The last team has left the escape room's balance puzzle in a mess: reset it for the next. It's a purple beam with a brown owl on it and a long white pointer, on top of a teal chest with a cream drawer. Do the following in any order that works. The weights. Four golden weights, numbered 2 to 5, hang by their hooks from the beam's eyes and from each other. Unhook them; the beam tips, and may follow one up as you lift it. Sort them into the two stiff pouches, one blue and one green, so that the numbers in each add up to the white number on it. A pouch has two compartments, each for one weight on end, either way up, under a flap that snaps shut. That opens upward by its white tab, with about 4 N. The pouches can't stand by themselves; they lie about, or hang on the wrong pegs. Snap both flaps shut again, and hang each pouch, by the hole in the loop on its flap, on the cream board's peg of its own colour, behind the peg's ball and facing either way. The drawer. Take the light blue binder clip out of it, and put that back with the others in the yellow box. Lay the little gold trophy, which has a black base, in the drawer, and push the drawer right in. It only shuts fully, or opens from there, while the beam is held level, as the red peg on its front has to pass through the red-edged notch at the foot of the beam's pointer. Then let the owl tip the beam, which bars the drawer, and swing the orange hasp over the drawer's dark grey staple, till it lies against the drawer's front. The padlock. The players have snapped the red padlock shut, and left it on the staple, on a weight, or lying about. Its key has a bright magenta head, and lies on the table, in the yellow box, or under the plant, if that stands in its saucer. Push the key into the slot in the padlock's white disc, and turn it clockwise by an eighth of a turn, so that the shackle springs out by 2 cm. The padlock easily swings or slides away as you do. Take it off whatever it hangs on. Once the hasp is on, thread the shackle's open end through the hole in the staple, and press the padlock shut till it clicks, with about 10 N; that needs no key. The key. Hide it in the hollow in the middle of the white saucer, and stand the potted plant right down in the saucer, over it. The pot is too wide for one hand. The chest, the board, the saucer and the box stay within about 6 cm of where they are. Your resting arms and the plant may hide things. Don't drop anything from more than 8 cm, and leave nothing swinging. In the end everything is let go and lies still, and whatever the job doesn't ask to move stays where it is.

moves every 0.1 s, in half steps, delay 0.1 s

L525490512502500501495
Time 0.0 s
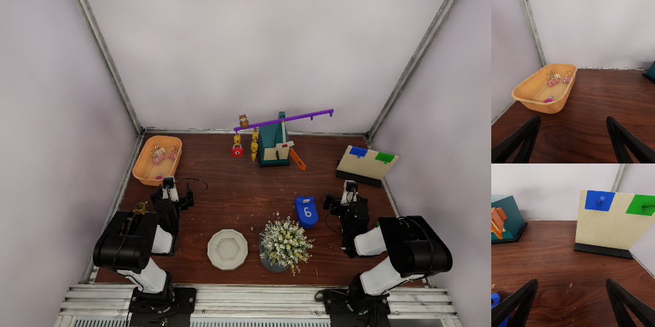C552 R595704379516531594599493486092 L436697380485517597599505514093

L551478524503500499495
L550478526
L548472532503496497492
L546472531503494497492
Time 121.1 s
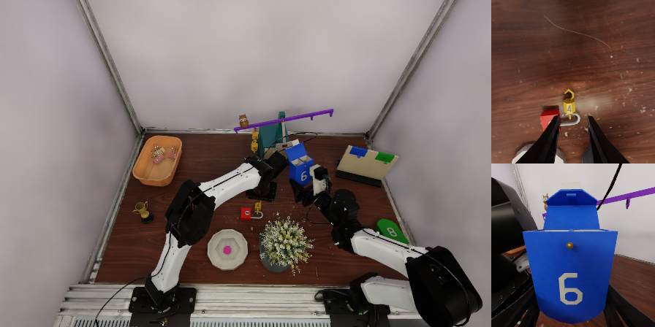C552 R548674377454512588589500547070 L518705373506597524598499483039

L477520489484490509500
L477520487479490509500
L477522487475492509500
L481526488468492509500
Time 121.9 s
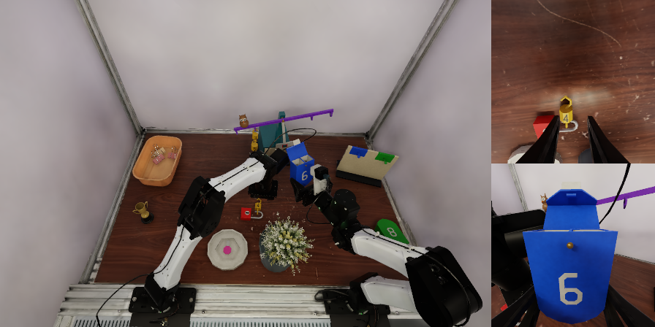C552 R549674377455512588589500545070 L519710375503599512599498486039

L474508479486496509500
L475510481486496507500
L475512481486496507500
L478512485488496508500
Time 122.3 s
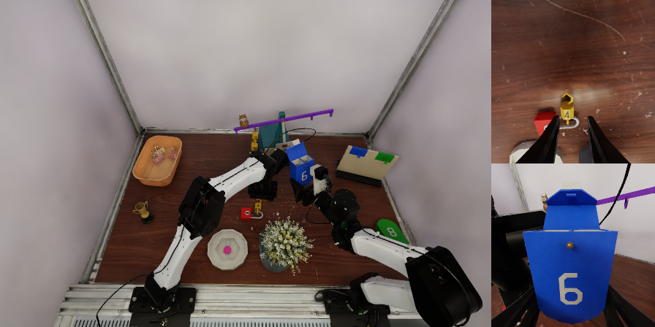C552 R548674377454512588589500546070 L518710374502600509599499486039

L483510489491496507500
L490504492496498505500
L497498497
L501494503
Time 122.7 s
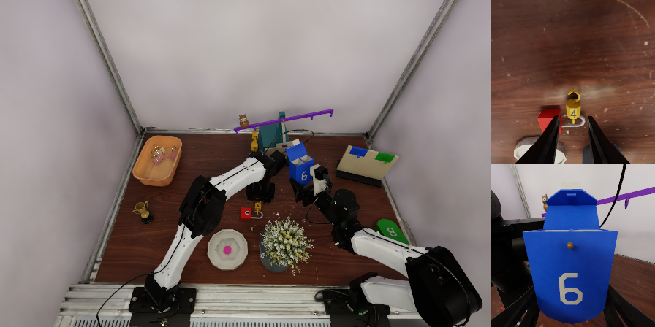C552 R548674377454512588589500546070 L516712372499600504599502487039

L501494503
L501494503
L501494503
L501494503
L501496503
L501494503
L501496503
L501496503
L501496503
L501496503
L501496503
L501496503
L502496501
L500496500
L500496500
L500508500494500500500
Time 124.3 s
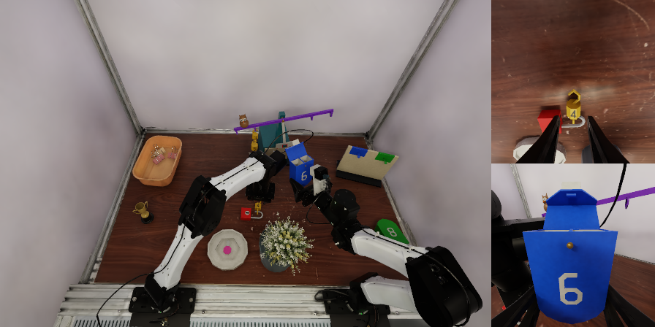C552 R548674377454512588589500546070 L516712372499600505599502487039

L500518500489500500500
L500526500485498500500
L497532497484500502500
L494546489479500504500
L491552484478500506500
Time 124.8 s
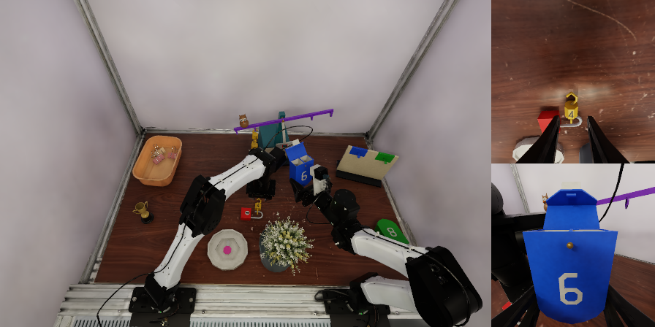C552 R548674377454512588589500546070 L517711374501600504599500488039

L494550487478500506500
L494548489478500506500
L494548489476500506500
L493542486479502504500
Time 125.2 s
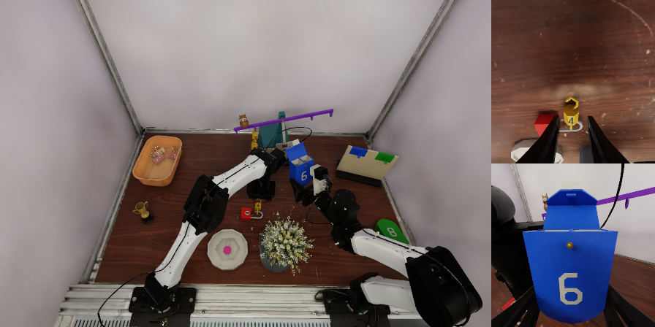C552 R548674377454512588589500546070 L517714374500600499599500489039

L491538484481502503500
L491532484485502505500
L493530484488502504500
L493530484488502504500
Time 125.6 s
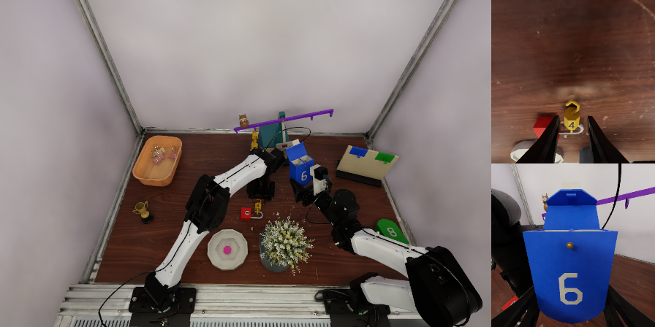C552 R548674377454512588589500546070 L516716374499600497599500489039

L493530486488502504494
L493528486488502504494
L494524489490502504488
L496512494495500502488
L498498499500500500488
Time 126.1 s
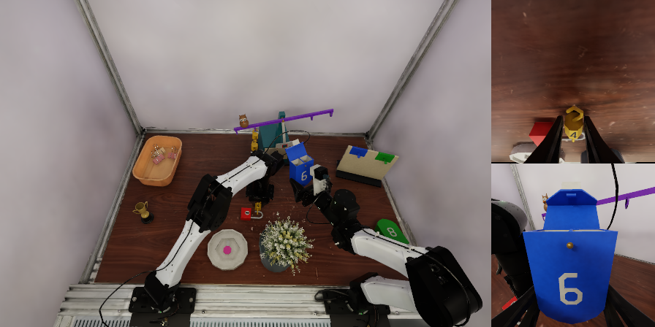C552 R548674377454512588589500546070 L515720372497600491599502489027

L501492503503500499488
L501492503503500499494
L501492503503500499494
L501492503503500499494
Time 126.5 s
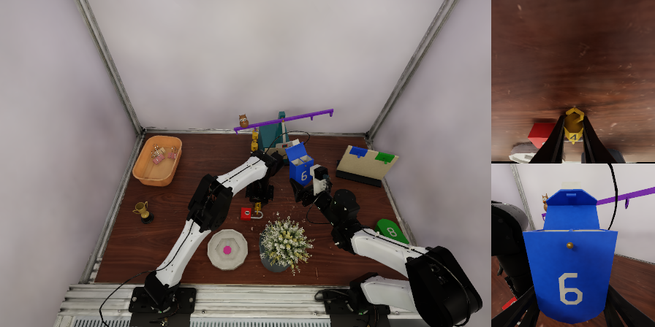C552 R548674377454512588589500546070 L515720372497599490599502488023

L501492503503500499504
L501494503
L502494501
L502494501
L502494501
L502494501
L502494501
L502494501
L502494501
L502494501
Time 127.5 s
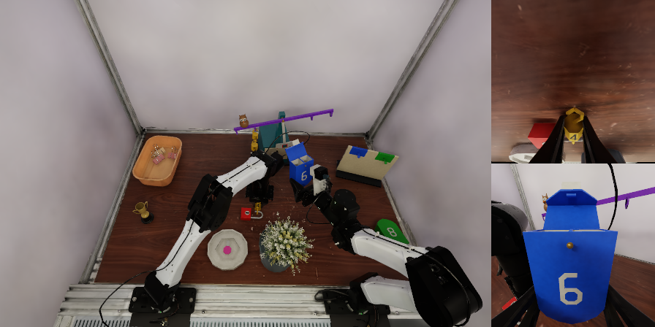C552 R548674377454512588589500546070 L515720372497600491599502488023

L502494501
L502496501
hold
hold
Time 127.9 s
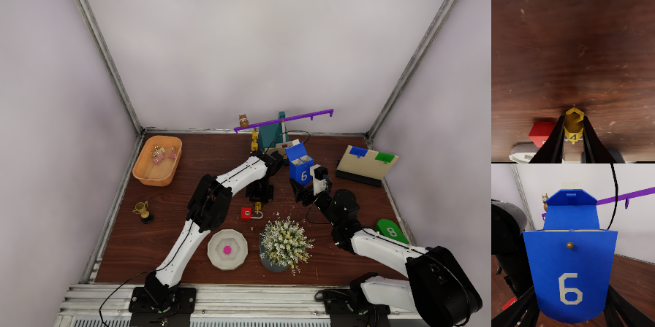C552 R548674377454512588589500546070 L516720372498600491599501488023

hold
L489500500
L478500500
L468500500
L463498507
L475500509
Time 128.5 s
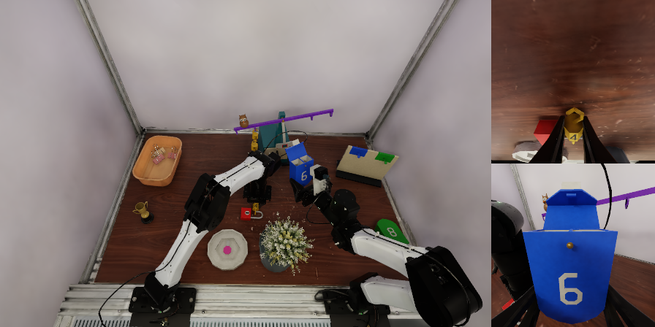C552 R548674377454512588589500546070 L512720371497599490599502489023

L488500508
L497502514
L500500522
L500492526504502501500
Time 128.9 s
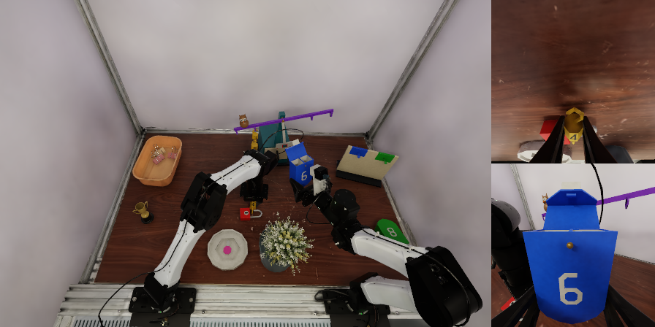C552 R548674377454512588589500546070 L511718372498600491599501489023

L500488528508500501500
L492492514514500503500
L488484504522500504500
L491482505520500504500
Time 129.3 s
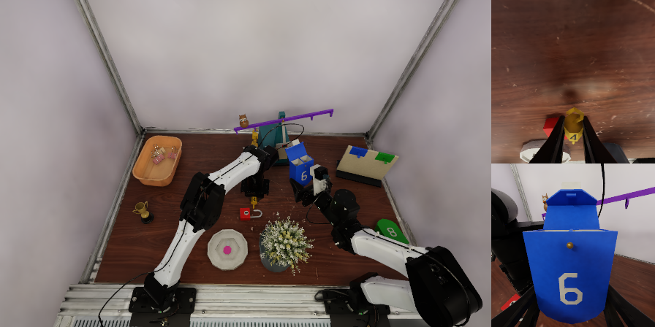C552 R548674377454512588589500546070 L511715375500600496599500489023

L501478513517500500500
L510490517513500499500
L507506509506500500500
L506508507
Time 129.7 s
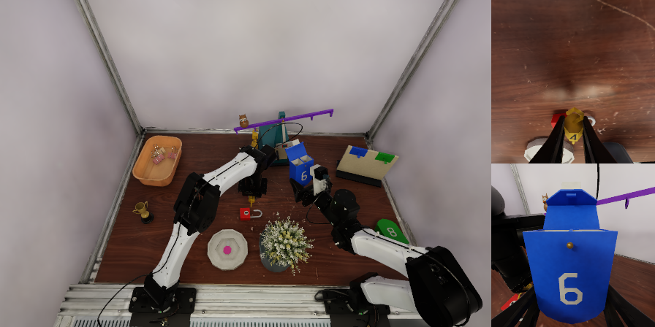C552 R548674377454512588589500546070 L509711376500600503599500489023

L505508504
L504508501
L502508501
L500508500
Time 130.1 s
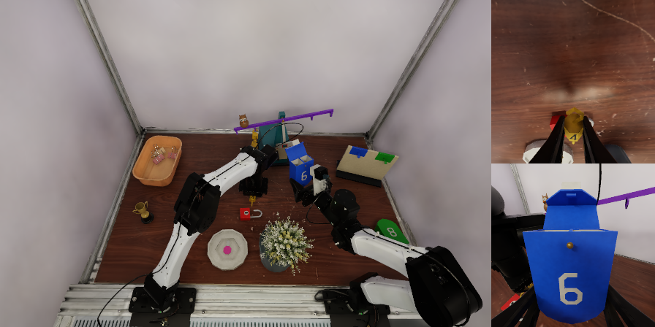C552 R548674377454512588589500546070 L510711377500600505599500489023

L498508499
L498506499
L498508499
L499508497
L499508497
L499506497
L498506499
L498506499
L498506499
L498506499
L498506499
L498504499
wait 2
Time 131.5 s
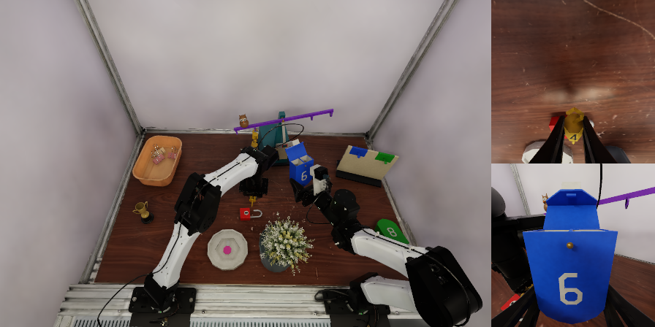C552 R548674377454512588589500546070 L510712377500600505599501489023

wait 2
L486486486506496490500
L472470474513490479500
L464444462520486467500
L472402478534480451500
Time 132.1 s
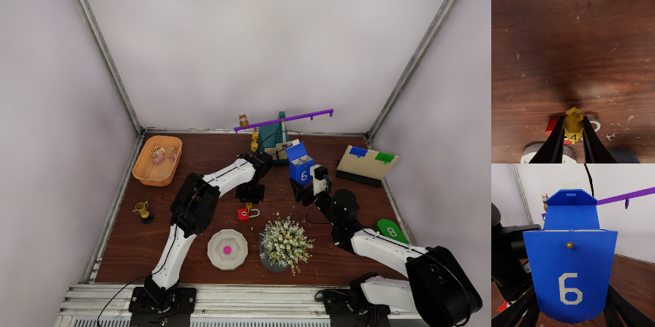C552 R548674377454512588589500546070 L505716370499600502600501490023

L478388491542478443500
L481394494543478442500
L488400497544484444500
L494400500545488447500
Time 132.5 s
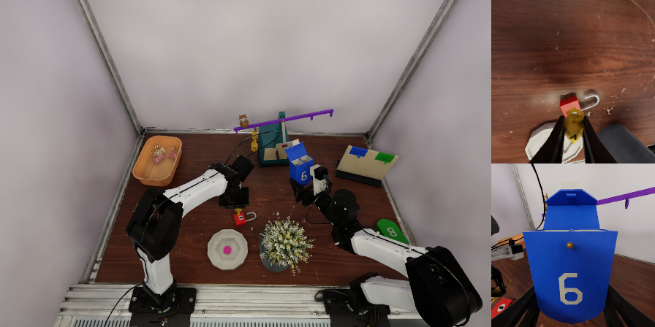C552 R548674377454512588589500546070 L495704362517597517598483500023

L508388512551494454500
L517378522558498458500
L526374532562504464500
L530374533563506471500
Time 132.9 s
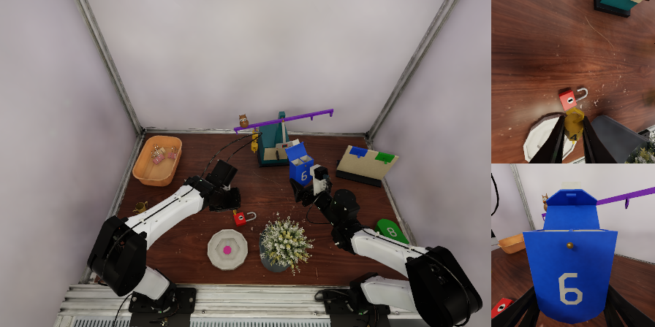C552 R548674377454512588589500546070 L493691360535585539593464497023

L529372535563508476500
L532368534566510479500
L540362535568510482500
L548354536569510482500
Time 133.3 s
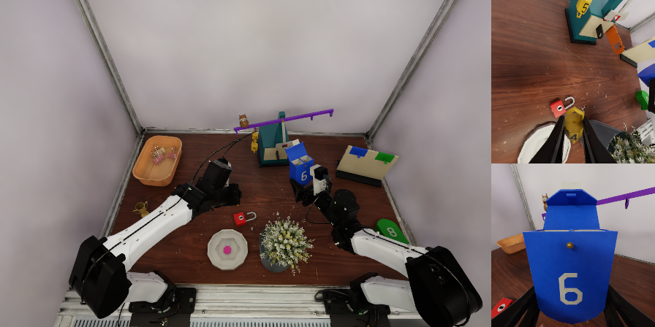C552 R548674377454512588589500546070 L495679362541573554590459486023

L578352542565510489500
L562374538552506488500
L582364543551502490500
L580378543543498494500
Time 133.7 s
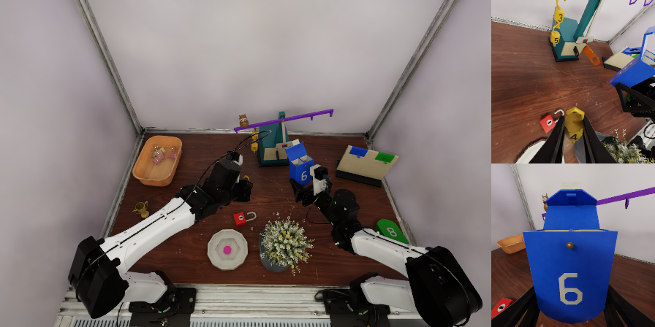C552 R548674377454512588589500546070 L504668364545561565589463473023

L591384541538498498500
L590390538534498496500
L556408531526496495500
L552416527523494496500
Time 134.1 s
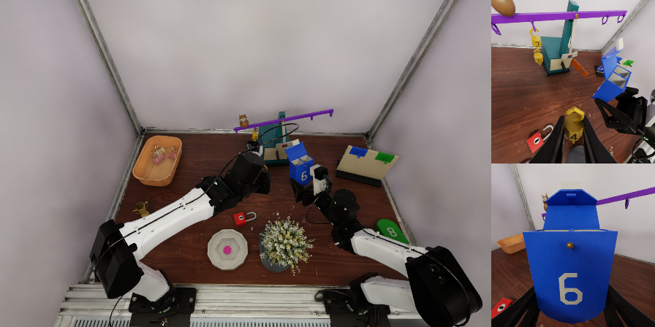C552 R548674377454512588589500546070 L518659369545555571589470467023

L555418524522494500500
L568414525522496500500
L559422519520498497500
L543430517519498497500
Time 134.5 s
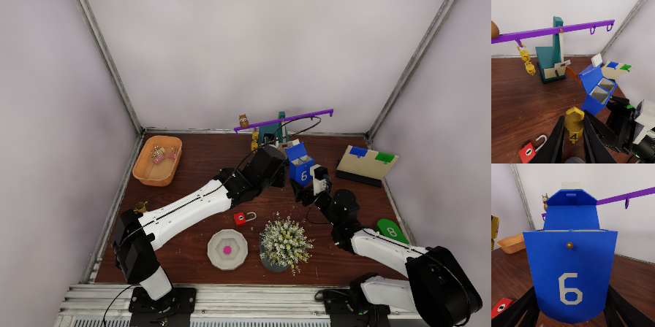C552 R548674377454512588589500546070 L528654372542553574591475467023

L533434515517496496500
L533434513517498496500
L532436511515498495500
L525438508516498493500
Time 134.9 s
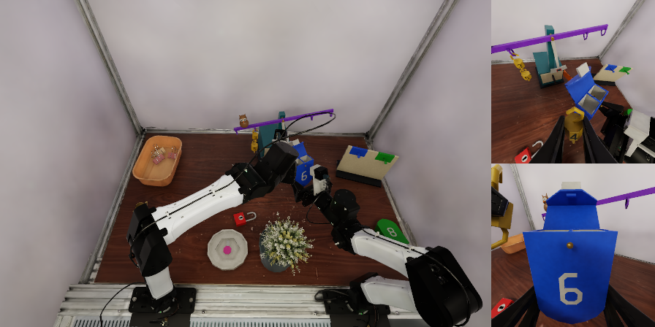C552 R548674377454512588589500546070 L534651373539553575592479467023

L520440508516498493500
L520442508514498493500
L522442509514500493500
L524442510514500491500
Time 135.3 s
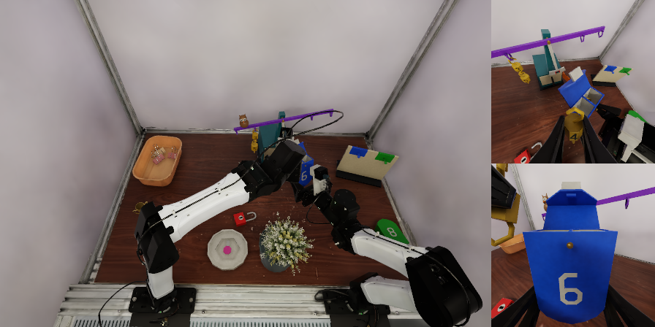C552 R548674377454512588589500546070 L536650374538553576593481467023

L519444507514500491500
L513446505513500490500
L509446504513500490500
L509446504513500488500
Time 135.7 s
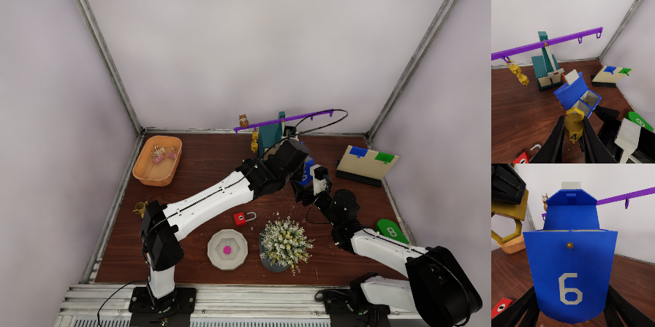C552 R548674377454512588589500546070 L538649375537553576593482467023

L509448504513500488500
L509448504513500488500
L509450504511500487500
L507458505509500488500
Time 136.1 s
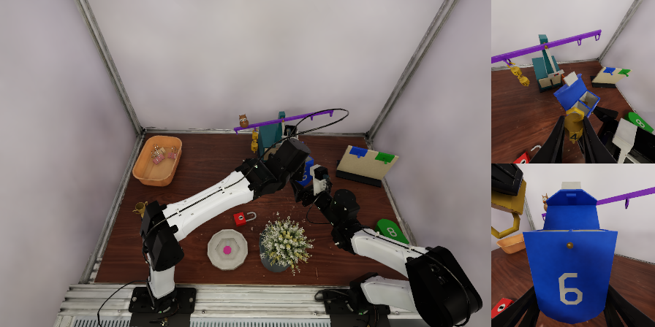C552 R548674377454512588589500546070 L539646375538550578593482467023

L503472503507500492500
L500486500
L498492499
L497496497
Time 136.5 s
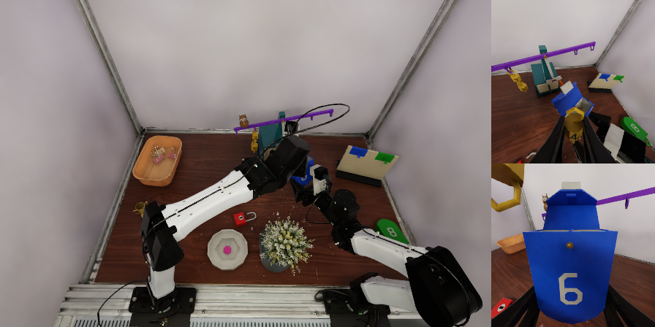C552 R548674377454512588589500546070 L539643375539546579592480466023

L497498497
L497500497
L497498497
L497498497
L497498497
L497500497
L497502497
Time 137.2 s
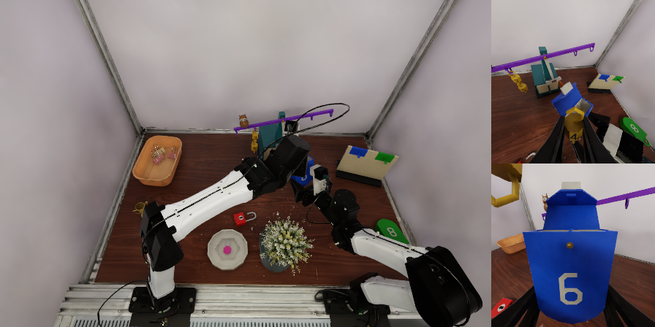C552 R548674377454512588589500546070 L539642375540546580592480466023

L498506499
L500508500
L500508500
L500508500
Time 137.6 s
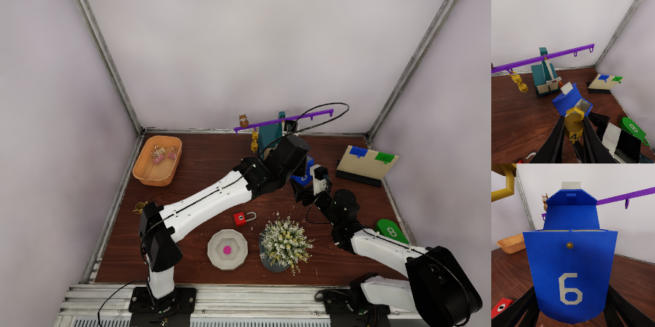C552 R548674377454512588589500546070 L539642375540546580592480466023

L500508500
L500506500
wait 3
L511506522
L520510540
L523510539
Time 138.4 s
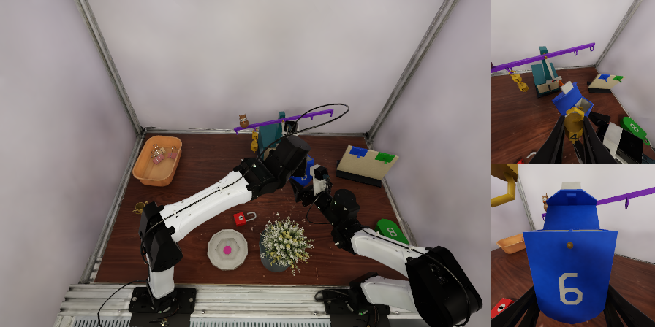C552 R548674377454512588589500546070 L539642375540546580592480466023

L527524541501500503500
L523534539
L521524534
L517522526
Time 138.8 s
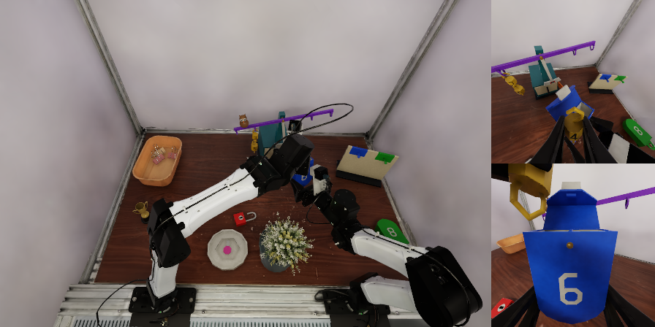C552 R548674377454512588589500546070 L543646379539547579592482466023

L513518516
L513518511
L509522510
L508516507
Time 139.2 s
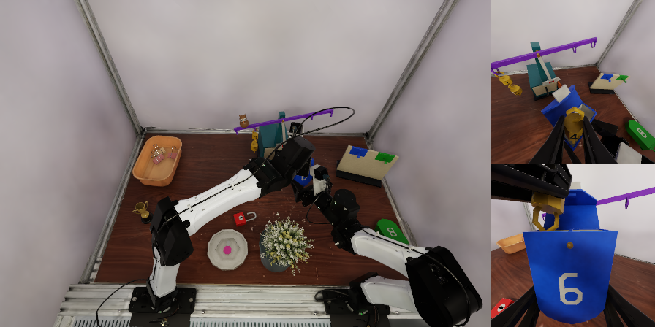C552 R548674377454512588589500546070 L544649380539547579592482466023

L506510507
L507516505
L505516504
L503508503
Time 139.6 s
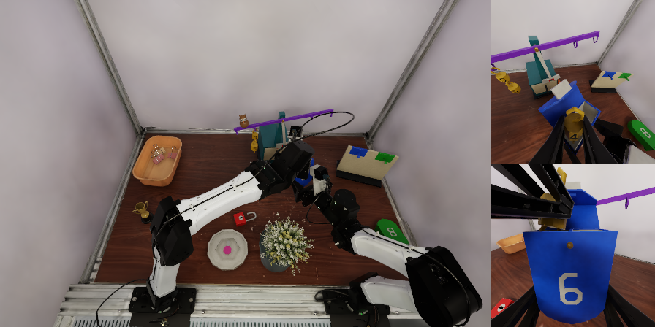C552 R548674377454512588589500546070 L544653380538548579592483466023

L502496505504500495500
L502490505504500495500
L500486504504500495500
L500486504502500494500
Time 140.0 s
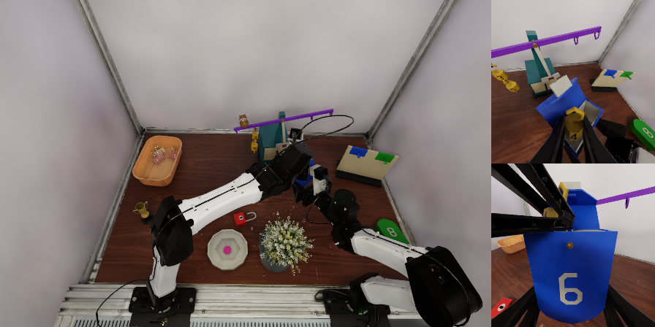C552 R548674377454513588589500546070 L544654380538548579592483466023

L500488504
L500488504
L502490501
L500492500
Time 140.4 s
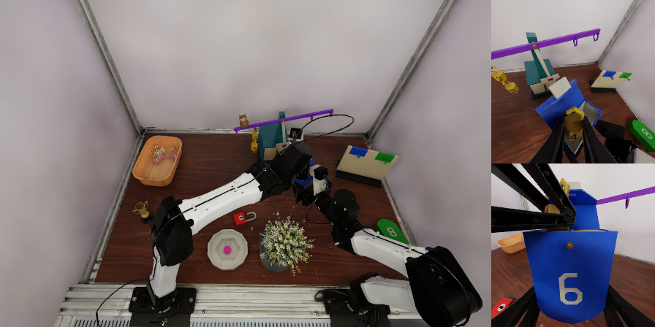C552 R548674377454513588589500546070 L544654380539547579592482466023

L500494500
L500496500
hold
hold
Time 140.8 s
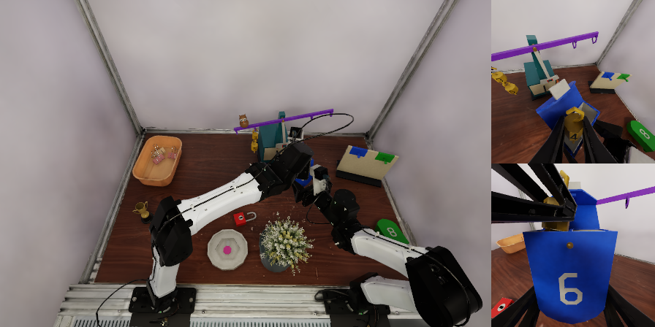C552 R548674377454513588589500546070 L544653380540546580592481465023

hold
L500502500500498500514
L500502500500498500511
L500502500500498500506
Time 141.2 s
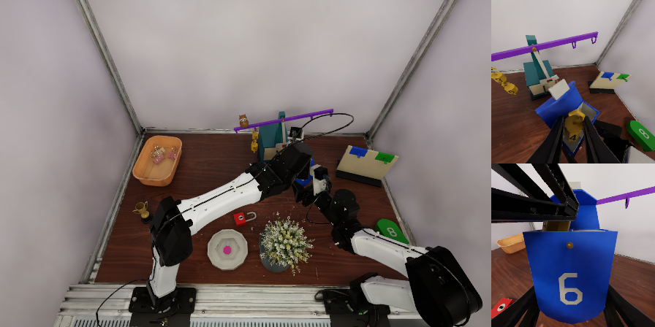C552 R548674377454513588589500546070 L545652380540545580592481465031

L497506501
R500492500 L496508500
R500492500 L496508500
R500492500 L484494485499504502500
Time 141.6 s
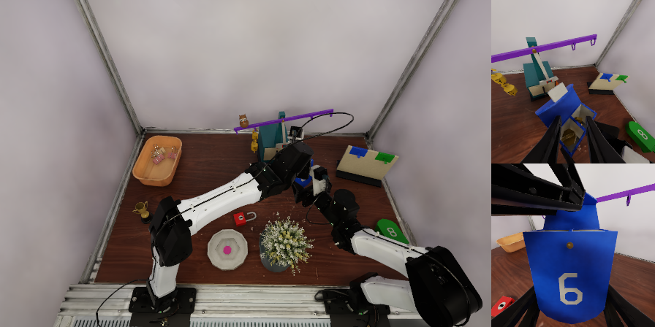C552 R548675377454514588589500546070 L545652380540545580591480465034

R500492500 L473478470499510502500
R500492500 L468478472501526498494
R500492500 L473482481500542496494
R500494500 L480500492500552494492
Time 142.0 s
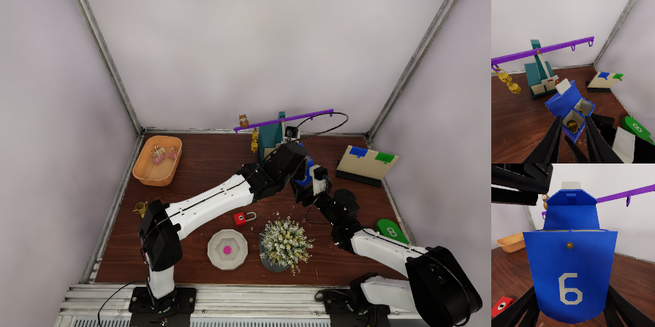C552 R548675377454513588589500546070 L540648377545544578589479460030

R500494500 L489510500500558494495
R500496500 L499512493502564494493
L503504486504568491495
L503496482504570489493
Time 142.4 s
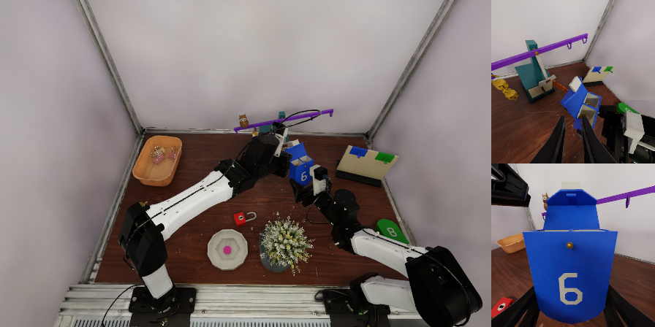C552 R548675377454513588589500546070 L534649379561543566578476443021

L500492478505570487495
L495502502506564490492
L487516523506556491494
L492522525505544493500
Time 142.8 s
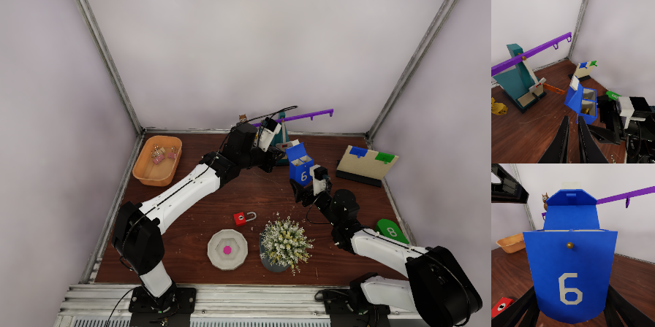C552 R548675377454513588589500546070 L529648381578539549560473425011

L499536540501532496500
L502536550501526496500
L499526556503520497500
L511520548503514497500
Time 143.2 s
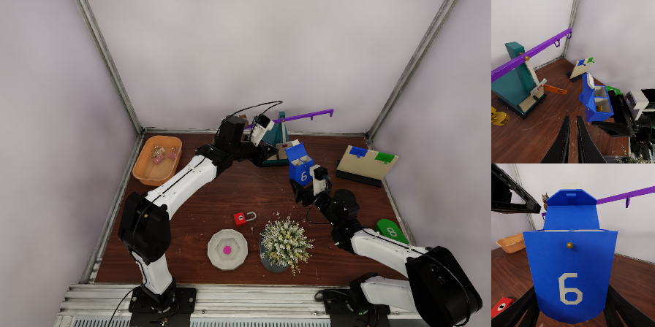C552 R548675377454513588589500546070 L525653390584538539551472419009

L533514530503512497500
L552512521503512497500
L559514519503512499500
L558508491501510498500
